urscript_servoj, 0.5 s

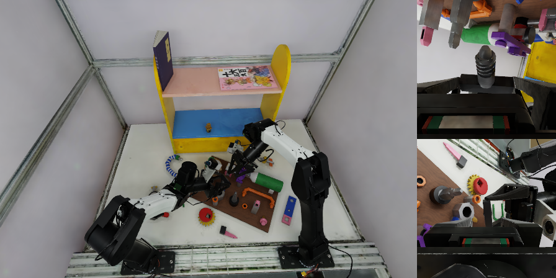R joints 23 120 108 -90 -50 2, 287 -45 175, -42 65 -63, -6 67 74, 45. L joints -34 87 36 27 37 0, 267 -1 148, 27 -91 -32, 91 35 -23, 60. Camera -118 62 877, 65 -1 -76, -3 -100 -2
servoj([0.4028, 2.1027, 1.8895, -1.5773, -0.8745, 0.0331]) # right
rq_move(130) # right
servoj([-0.5926, 1.5103, 0.6210, 0.4727, 0.6527, -0.0053]) # left
rq_move(90) # left

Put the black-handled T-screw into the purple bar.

servoj([0.4352, 2.1012, 1.8603, -1.5184, -0.8818, 0.0575]) # right
rq_move(128) # right
servoj([-0.5926, 1.5107, 0.6158, 0.4729, 0.6527, -0.0053]) # left
rq_move(125) # left
